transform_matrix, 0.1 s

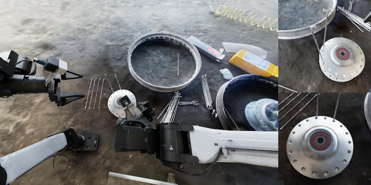R 125 39 147, 63 41 -65, 57 -82 4, 94. L 212 236 218, 25 -80 -54, -95 -32 4, 94. Camera 26 2 565, 41 0 -91, -1 -100 0
right matrix: 0.520 0.572 0.635 0.125 0.396 -0.819 0.415 0.039 0.757 0.036 -0.652 0.147; gripper: 0.094
left matrix: 0.207 -0.946 0.248 0.212 -0.501 -0.320 -0.804 0.236 0.840 0.042 -0.541 0.218; gripper: 0.094

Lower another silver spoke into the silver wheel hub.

right matrix: 0.498 0.572 0.652 0.124 0.361 -0.820 0.444 0.038 0.788 0.014 -0.615 0.170; gripper: 0.095
left matrix: 0.168 -0.948 0.272 0.217 -0.455 -0.319 -0.831 0.231 0.874 0.016 -0.485 0.229
